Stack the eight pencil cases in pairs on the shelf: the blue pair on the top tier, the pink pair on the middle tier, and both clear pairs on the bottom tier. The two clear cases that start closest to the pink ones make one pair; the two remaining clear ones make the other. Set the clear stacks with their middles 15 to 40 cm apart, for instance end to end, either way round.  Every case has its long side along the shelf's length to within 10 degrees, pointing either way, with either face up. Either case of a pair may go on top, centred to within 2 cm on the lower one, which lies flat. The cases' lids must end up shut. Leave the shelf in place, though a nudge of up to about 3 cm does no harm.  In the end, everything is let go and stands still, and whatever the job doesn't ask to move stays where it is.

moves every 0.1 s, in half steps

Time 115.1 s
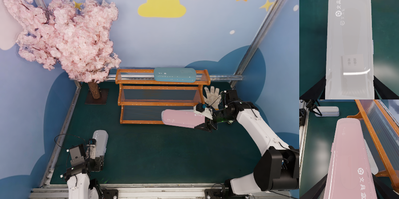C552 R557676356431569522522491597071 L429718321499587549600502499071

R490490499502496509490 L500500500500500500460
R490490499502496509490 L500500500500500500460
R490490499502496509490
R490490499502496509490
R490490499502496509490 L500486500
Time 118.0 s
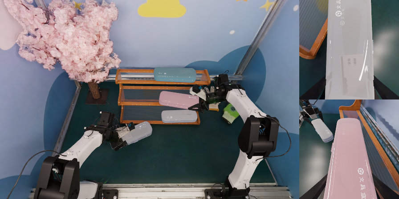C552 R553675384422558521520491598071 L467706346538588528544510411071

R499506520 L542482551514532493490
R499508520 L540482546512528493490
R499510518 L533482538512524495490
R500506515 L533480533510520494490
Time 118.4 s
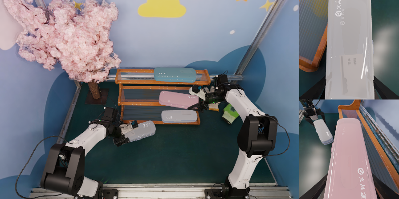C552 R553677386422558522520490598071 L470707351541588526534512407071

R499506512 L530482529510518494490
R499506512 L528482528508516494490
R499508510 L528484528508516494490
R499510510 L528484528506516493490
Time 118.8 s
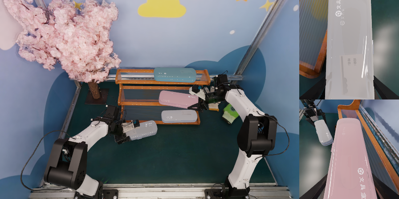C552 R553677386422558522520489597071 L472708354542588525529513405071

R498510508 L525482523506512491490
R498508506 L523482516506510491490
R498508506 L520480511504508493490
R499508504 L518482511504506493490
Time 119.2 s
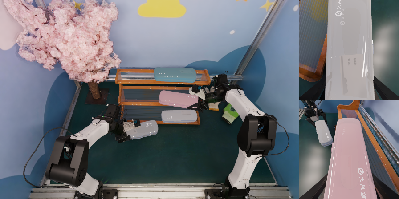C552 R553677387422558523520488597071 L473708355542587524526514404071

R498508506 L518482511504506493490
R499508504 L516484510504506493490
R499508504 L516484510504506493490
R499508504 L516484510504506493490
